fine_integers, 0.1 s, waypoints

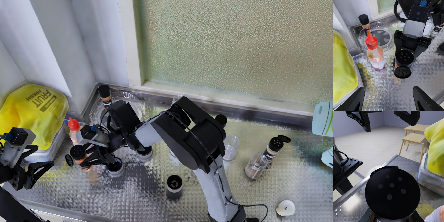R 233 174 97, -32 91 -26, 94 33 -2, 38. L 205 257 181, 58 -61 -54, -72 -69 0, 71. Camera -139 -46 805, 60 -6 -80, -10 -100 0
23340,17379,9694,-11230,-15506,-8339,3763,20466,25736,18058,22720,-9743,12427,7068

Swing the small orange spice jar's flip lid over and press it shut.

23323,17374,9684,-11244,-15509,-8310,0,20482,25776,18039,22746,-9751,12362,7130
